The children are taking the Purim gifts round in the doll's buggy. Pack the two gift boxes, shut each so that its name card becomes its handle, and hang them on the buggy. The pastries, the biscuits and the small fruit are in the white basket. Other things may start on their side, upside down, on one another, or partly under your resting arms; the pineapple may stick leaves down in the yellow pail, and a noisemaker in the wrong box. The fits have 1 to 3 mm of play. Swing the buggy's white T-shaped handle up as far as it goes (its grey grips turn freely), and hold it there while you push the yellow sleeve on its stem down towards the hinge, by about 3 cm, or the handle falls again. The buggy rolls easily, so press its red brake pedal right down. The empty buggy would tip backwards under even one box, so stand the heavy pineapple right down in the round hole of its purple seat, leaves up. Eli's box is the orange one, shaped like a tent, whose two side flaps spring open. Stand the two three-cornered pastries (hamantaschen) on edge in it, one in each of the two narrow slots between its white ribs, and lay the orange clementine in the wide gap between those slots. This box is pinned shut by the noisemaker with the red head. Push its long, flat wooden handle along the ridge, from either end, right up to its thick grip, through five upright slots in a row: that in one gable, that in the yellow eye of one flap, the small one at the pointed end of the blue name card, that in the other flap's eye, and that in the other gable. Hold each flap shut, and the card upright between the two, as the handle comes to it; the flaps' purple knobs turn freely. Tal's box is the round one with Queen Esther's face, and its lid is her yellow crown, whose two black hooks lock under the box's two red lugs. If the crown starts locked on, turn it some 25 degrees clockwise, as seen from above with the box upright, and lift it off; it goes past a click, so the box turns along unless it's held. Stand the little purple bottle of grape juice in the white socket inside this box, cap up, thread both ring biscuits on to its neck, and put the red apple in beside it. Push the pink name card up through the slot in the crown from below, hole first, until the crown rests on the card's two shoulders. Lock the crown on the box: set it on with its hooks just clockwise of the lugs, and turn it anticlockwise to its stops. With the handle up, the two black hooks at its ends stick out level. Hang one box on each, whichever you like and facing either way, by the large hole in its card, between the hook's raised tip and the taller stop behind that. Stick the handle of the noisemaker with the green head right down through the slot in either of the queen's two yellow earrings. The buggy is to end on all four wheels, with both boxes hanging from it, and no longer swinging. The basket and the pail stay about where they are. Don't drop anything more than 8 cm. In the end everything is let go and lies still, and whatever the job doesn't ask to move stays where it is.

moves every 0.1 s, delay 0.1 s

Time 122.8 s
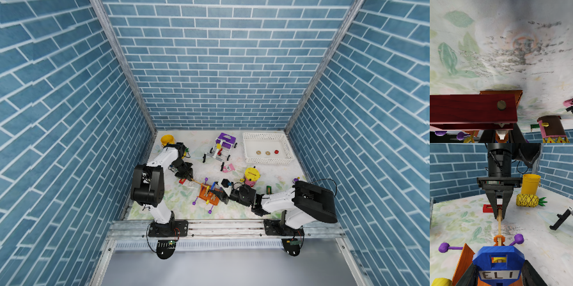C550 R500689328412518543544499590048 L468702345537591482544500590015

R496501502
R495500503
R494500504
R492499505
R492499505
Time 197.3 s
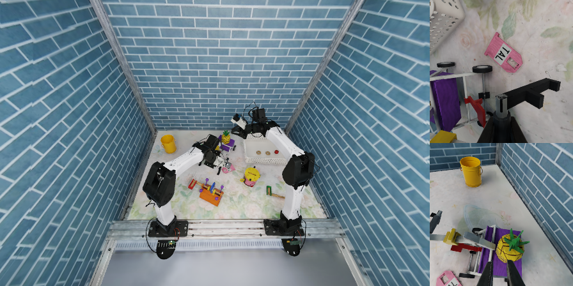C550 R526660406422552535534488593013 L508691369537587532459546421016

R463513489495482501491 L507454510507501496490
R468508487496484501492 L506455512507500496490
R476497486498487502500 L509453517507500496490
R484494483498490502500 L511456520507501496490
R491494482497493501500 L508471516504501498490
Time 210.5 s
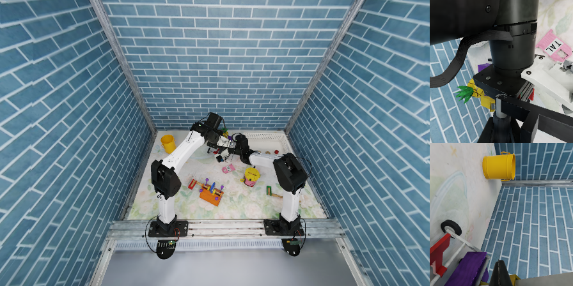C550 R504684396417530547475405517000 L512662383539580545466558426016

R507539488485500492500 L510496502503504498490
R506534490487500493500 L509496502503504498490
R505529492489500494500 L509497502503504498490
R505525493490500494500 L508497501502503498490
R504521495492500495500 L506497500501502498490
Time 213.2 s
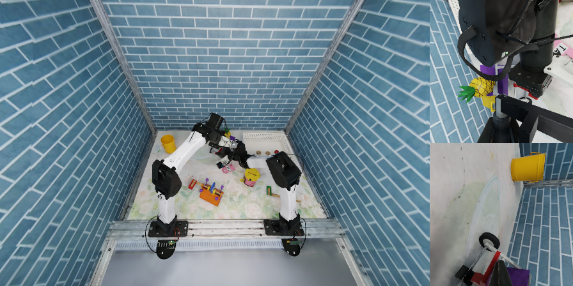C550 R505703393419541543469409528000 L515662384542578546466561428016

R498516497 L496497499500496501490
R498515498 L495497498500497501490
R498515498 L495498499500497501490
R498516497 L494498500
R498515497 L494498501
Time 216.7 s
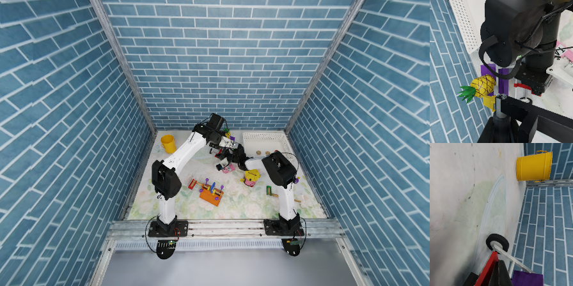C550 R504708393419540544470409527000 L515662383541578547467560427016

R501506498 L498502498500500500512
R501506497 L499503497500501500527
R500506497 L501510497498503502519
R501506497 L498512495497504503517
R500505497 L495510493496503503507
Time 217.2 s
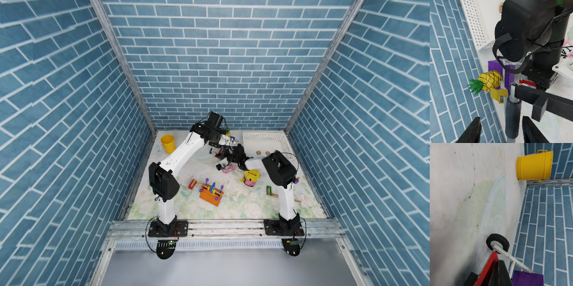C550 R504708393420540544469409528000 L514657383541575551472564429047

R500505497 L490500487496504503500
R500505497 L485489482496504503500
R500505497 L477483473493505501500
R500505497 L473478467491507498500
R500505497 L477484469491507497500
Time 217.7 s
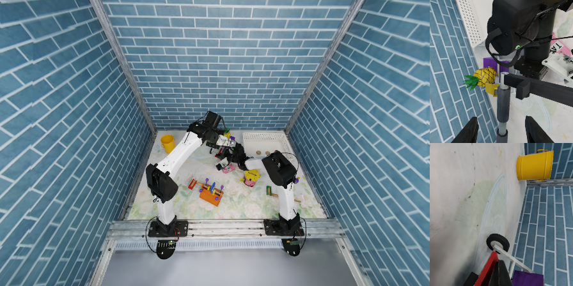C550 R504708394420541544469409528000 L509654379540578549471561426052

R500497496 L478493464487510495500
R500490496 L479502460484512494500
R501487496 L481508463483512495500
R503481487 L482515458480513494506
R505475477 L485519454478515492506
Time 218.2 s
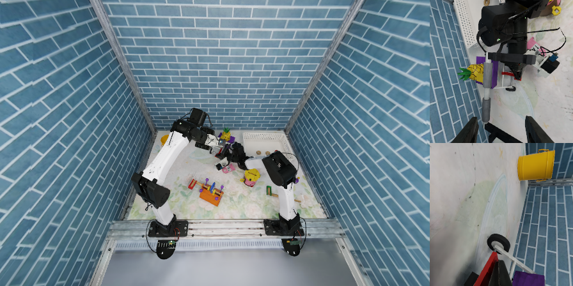C550 R505708393420542543468410530000 L498648370547579539473555421053

R505474479 L490520460480513493500
R511469479503500502500 L493523458480513492500
R518462482506501504500 L497525455480514490500
R516448492511502507500 L498524459481513491500
R515431498516502510500 L501524460482512491500
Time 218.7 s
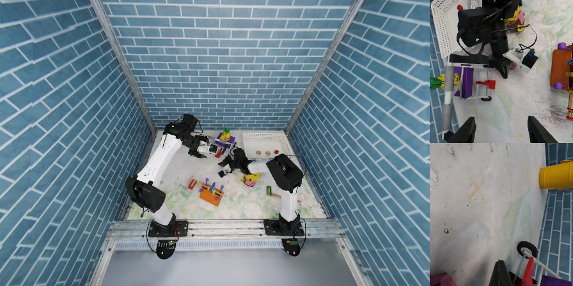C550 R510714378424555534460418542000 L492656358556581518469540414058

R516427501517501510500 L504526461482512490500
R518434498516501509500 L503527461482511490500
R520434500515501509500 L504528462482510490506
R522434501516500509500 L506528462482510489506
R522434501515500509500 L507529462482510489500
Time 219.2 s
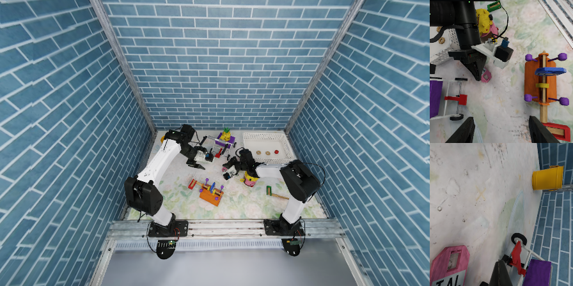C550 R517705371424554536461418541000 L491667347561579498465525410061

R521433502516499509500 L507527464483510489500
R518435503516499508500 L508523468485509489500
R516440504515498507500 L508519471486508489500
R514444504515498507500 L507515474488507490500
R511449505515498507500 L507510479490506491500
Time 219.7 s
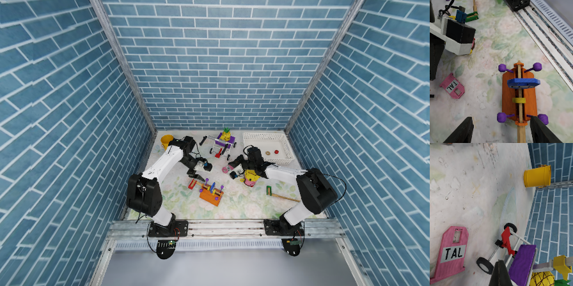C550 R525695368423552537463417542000 L492678336565573481459513410063

R509450506515498507500 L507508481490505491500
R508450507516498507500 L506506483490505492500
R507450508516498507500 L505506483490504493500
R507449509517499507500 L505506483490504493500
R506448510517499507500 L505507483489504494500
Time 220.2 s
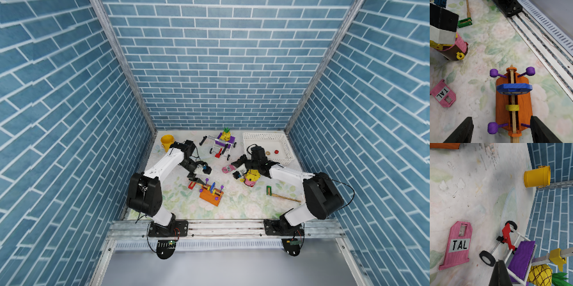C550 R528693367423554536463418543000 L493681333567570476457511410063

R506447511518499507500 L505507483489504494500
R506447511518499508500 L505507484489504494500
R503448512519498508500 L504505485490503495500
R501449513519498508500 L504503487491502495500
R500451514519498508500 L504501489492502495500
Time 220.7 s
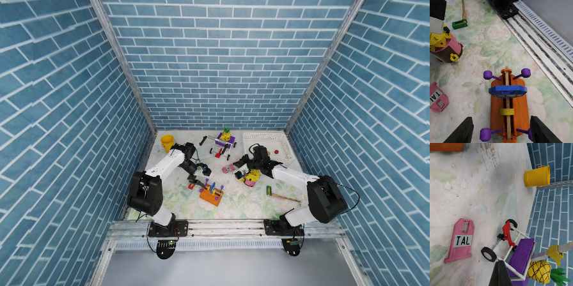C550 R531691365424554535463418544000 L493684331568568473456508411063

R500451515519499508500 L504500489492502495500
R500451515519499508500 L504500489492502495500
R500451515519499508500 L504500489492502495500
R499454514518499507500 L503500489492502496500
R497463513515499506500 L501500491494501498500
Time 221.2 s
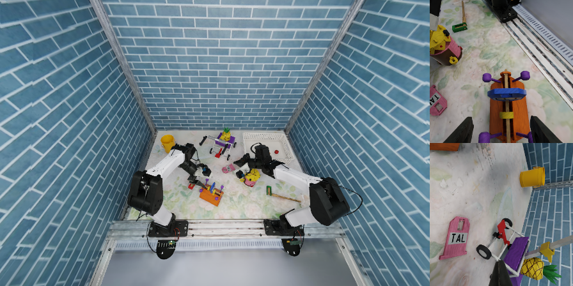C550 R531686366422551537464416540000 L494684330570565470455508411063

R496477509511499504500 L500499494496501499500
R498490506506500502500 L500499497
R499496504503501501500
R500499502
hold
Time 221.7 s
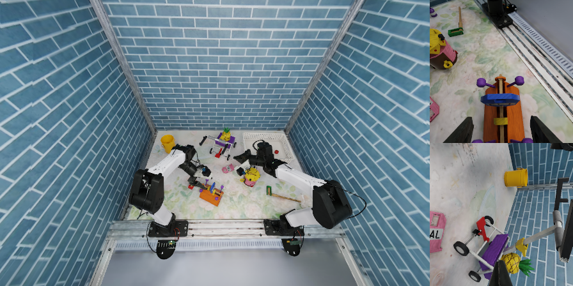C550 R530678369420543542468410530000 L494684328571562466454504411063

R501502500
R501503500
R501503500
R501503500
R501503500
R501503500
R500503499
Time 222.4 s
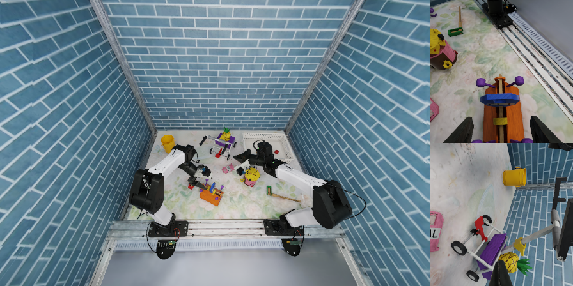C550 R530678369420542542468410529000 L494684328571562466454504411063

R500503499
R500503499
R500503498
R500502498
R500503498
R500502498 L505506498500499501500
R500502499 L510511496500498502500
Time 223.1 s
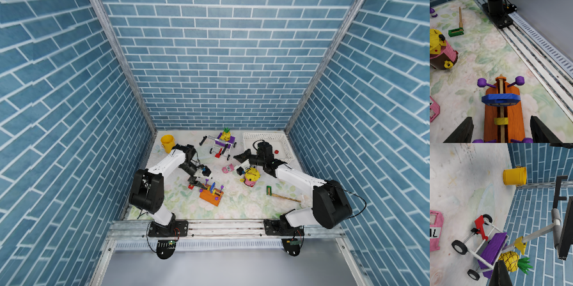C550 R531678369420542543468410529000 L494684329571562467454504411063

R500502499 L509511496
L509512494
L508510496501497501500
L509510495
L507507495
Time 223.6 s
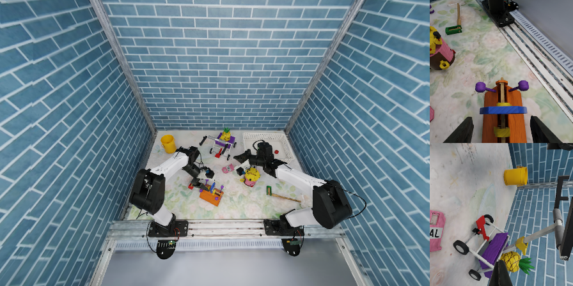C550 R531678369420543543468410530000 L498688327570563466455502411063

L506506497
L506506497
L506506496
L506506495
L504504496
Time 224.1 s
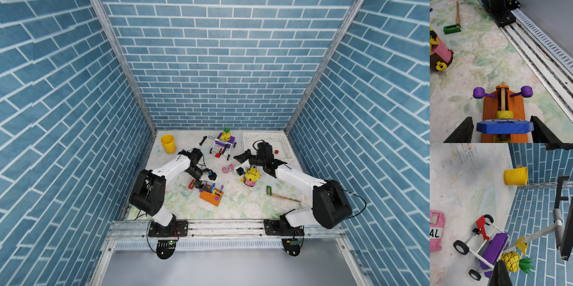C550 R531678369420543543468410530000 L501691326570563467456502410063

L502502497
hold
L500500498
L499500497
L499500497
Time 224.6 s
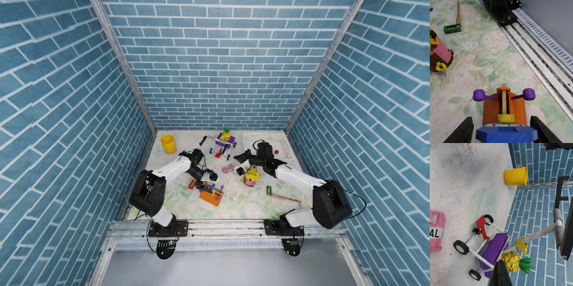C550 R531678369420543543468410530000 L502691326570563468457503410063

hold
hold
hold
hold
L500501500500500501475
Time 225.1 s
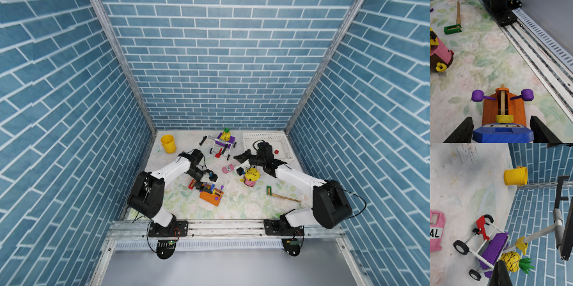C550 R531678369420543543468410530000 L502691325571563469457504410063

L500501500500500501475
L500501500500500501486
L500500500500500500491
L500500500500500500491
L500500500500500500491
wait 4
L500489500
L500478500
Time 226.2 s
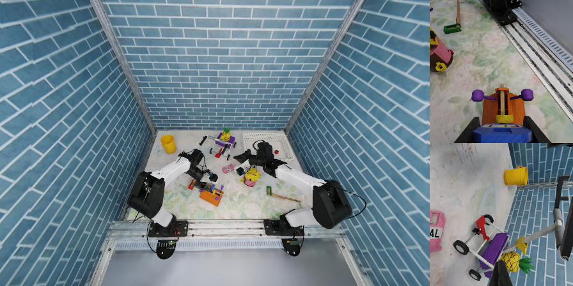C550 R531678369420543543468410530000 L502691325570564469457503410048

L498462502499498501490
L498449505500496500490
L495451510499489499490
L490460513498482500490
L486473517495477501490
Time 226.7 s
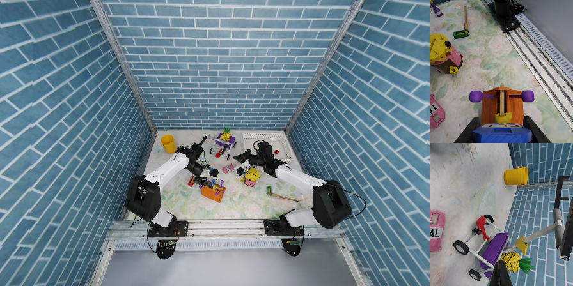C550 R531678369420543542468410530000 L501680327570566473461504408048

L486479522495474502490
L488482525496473501490
L489483527498473501490
L489484528499473500490
L488485529499472501490
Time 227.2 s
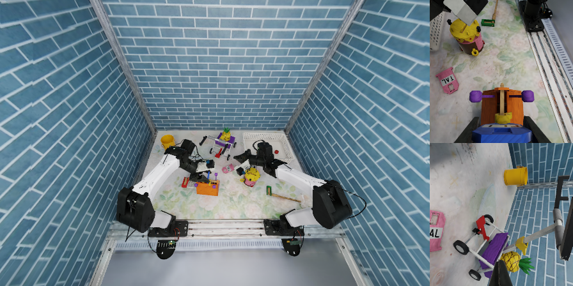C550 R531678369420543542468410530000 L495674333572569492491498400048

L488486531499472501490
L488486532500472501490
L487485533501472500490
L487484533501471500490
L486483533502471500490
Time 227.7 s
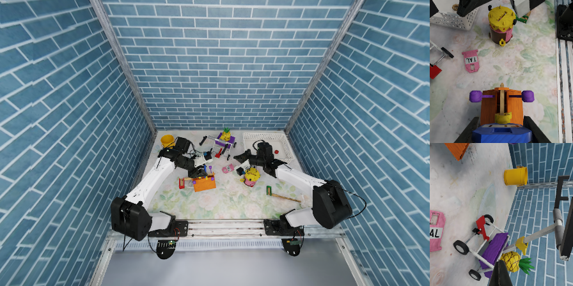C550 R531678369420543542468410530000 L491671341568573512523495403048

L486482534502471501490
L486481535503471501490
L486478536504471501490
L486473538506471501490
L487470539508471500490
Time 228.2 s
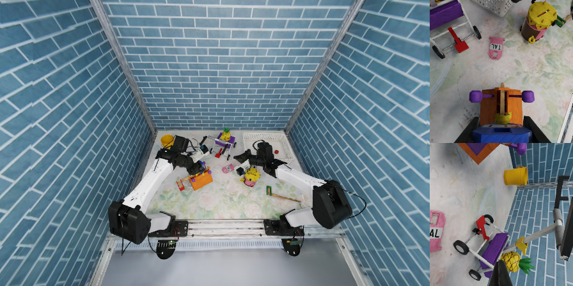C550 R531678369420543542468410530000 L485671348555578529555492417048

L486470540508471500490
L487472539507471501490
L487472539507471501490
L486474540506471502490
L489479539506475501490
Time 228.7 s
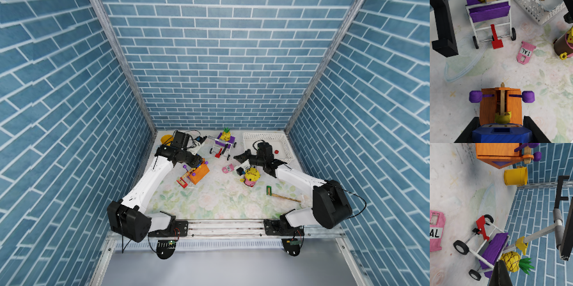C550 R531678369420543542468410530000 L480666357538581545579496439048

L493482538506480501490
L496484535506484500490
L499484529507489499490
L501483526508493499490
L503483524508496498490
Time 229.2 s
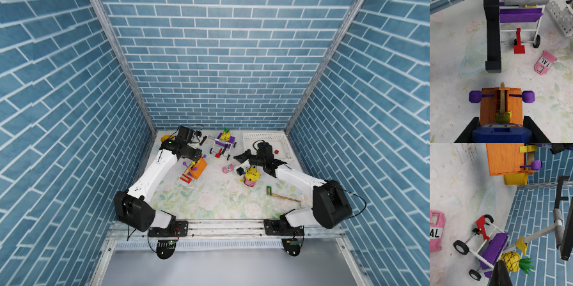C550 R531678369420543542468410530000 L478666365526583550590498456048

L505482525508497498490
L506483525509498498490
L506483525509498498490
L507483525509498498490
L506482524509499498490
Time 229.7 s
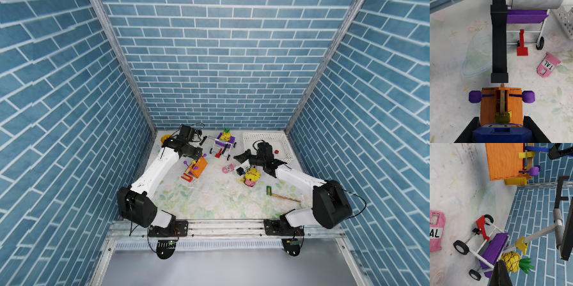C550 R531678369420543542468410530000 L479667367524584549591498458048

L505481522510499498490
L504480520510499497490
L504480519510499497490
L504480518510499498490
L503480518509499498490
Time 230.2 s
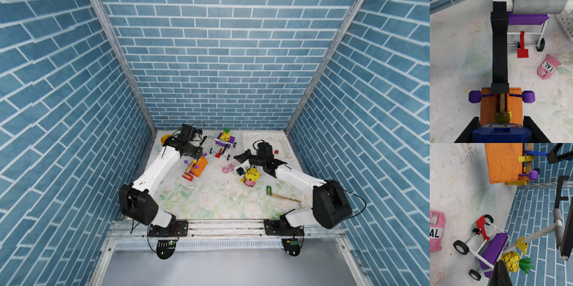C550 R531678369420543542468410530000 L479667368524584549591498458048

L503482516508499498490
L502488512506499498490
L501495507503499499490
L500500502
hold
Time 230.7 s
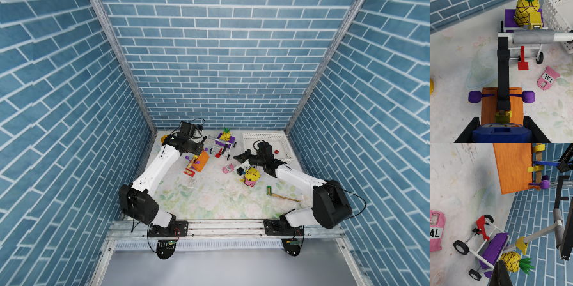C550 R531678369420543542468410530000 L480662373526579556591500459048

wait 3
L501501502
L503502504
L505502506501500500490
L506501506
L505498504
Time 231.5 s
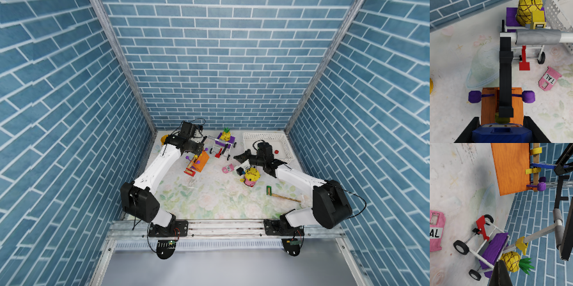C550 R531678369420543542468410530000 L481663374525579556591500460048

L504498503
L502498502
L502498501
L502498500
L502498500
L502498500
L501498500
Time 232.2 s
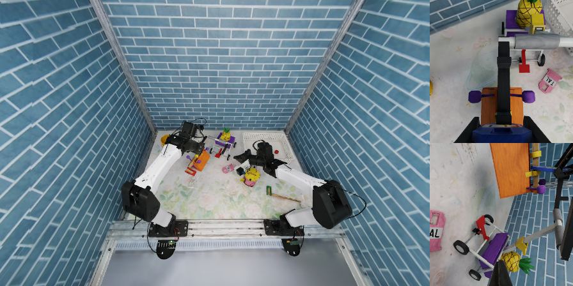C550 R531678369420543542468410530000 L481663375525579556591500459048

L501498500
hold
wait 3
L500501500
L500503501
L500503501
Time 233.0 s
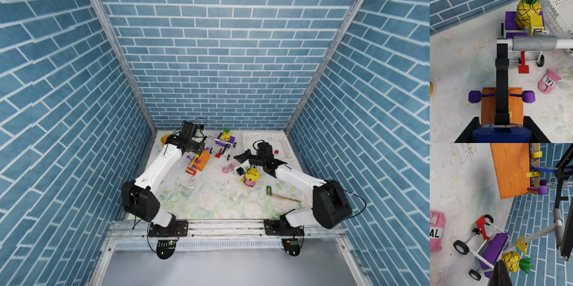C550 R531678369420543542468410530000 L482663375525578557591500459048

L500503500
L500504499
L500504499
L500504499
L500504499
L499504499
L499504499
L499504499
L499504499
L499504499
L499504499
L500503499
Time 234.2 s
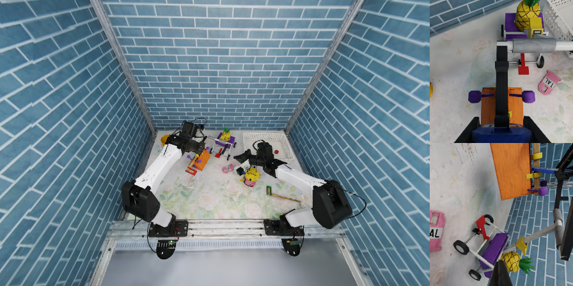C550 R531678369420543542468410530000 L482663375525578557591500459048

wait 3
L501501501
L501500503
L502501504
L503500505
L503497506502500499490
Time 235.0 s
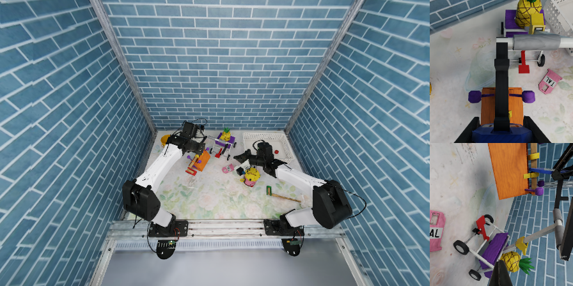C550 R531678369420543542468410530000 L482665376525579556591500459048

L504495507503500499490
L504494508504500498490
L505495508504500498490
L504496507504500498490
L503497504
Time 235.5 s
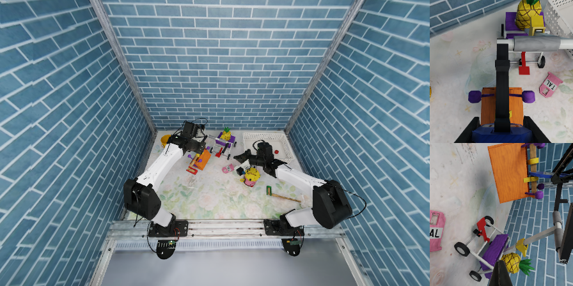C550 R531678369420543542468410530000 L483664378526577558591500459048

L502499502
L501498501
L501498501
hold
hold
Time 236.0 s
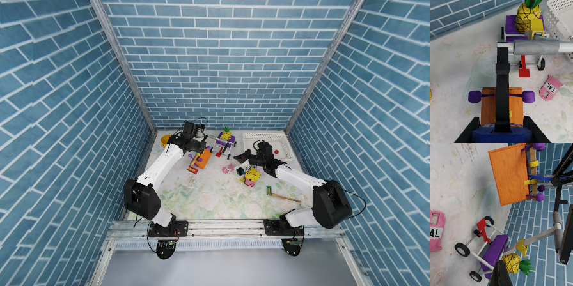C550 R531678369420543542468410530000 L483664378526576559591500459048

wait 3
L502499503502501499490
L504499507504501498490
L506500510507501496490
L506500511508501496490
L505499509508501496490
L504501506507500496490
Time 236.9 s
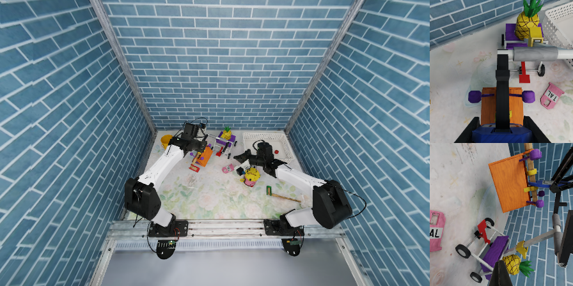C550 R531678369420543542468410530000 L485664382528571565591501459048

L503503504506500496490
L502503502504500497490
L502506502503501498490
L502509501502501498490
L501508500
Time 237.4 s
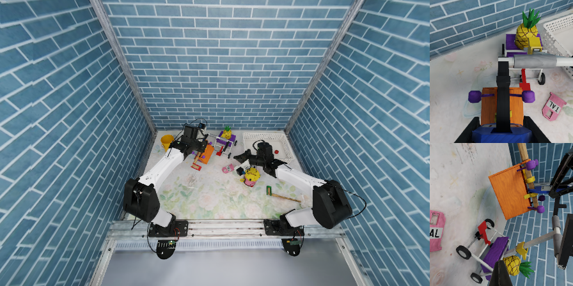C550 R531678369420543542468410530000 L486665384531564570592500460048

L501503498
L501499498
L501499498
L500499498
L500499498
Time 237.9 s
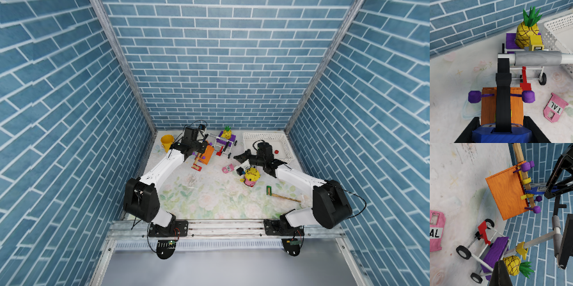C550 R531678369420543542468410530000 L486667385531564570592500460048

L501499498
L501499498
L500499498
L500499498
L500499498
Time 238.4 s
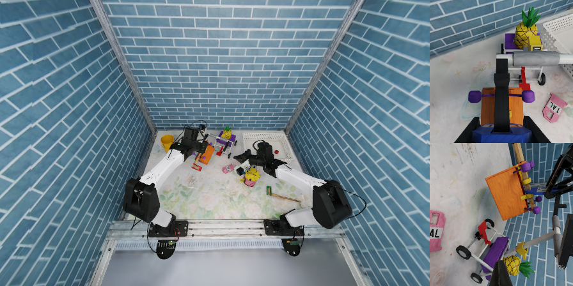C550 R531678369420543542468410530000 L486667384532564570591500459048

hold
hold
hold
hold
hold
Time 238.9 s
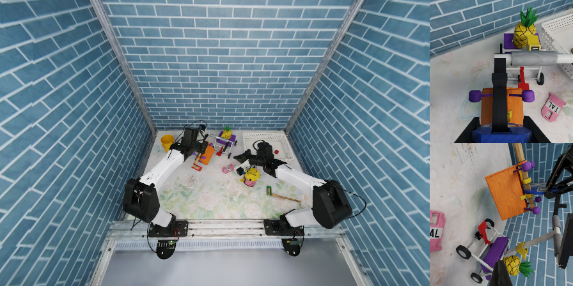C550 R531678369420543542468410530000 L487667384532564570591499458048

hold
hold
hold
hold
hold
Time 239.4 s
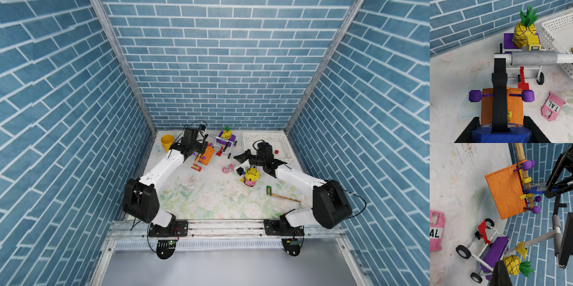C550 R531678369420543542468410530000 L486667384532564570591499458048

hold
hold
hold
hold
hold
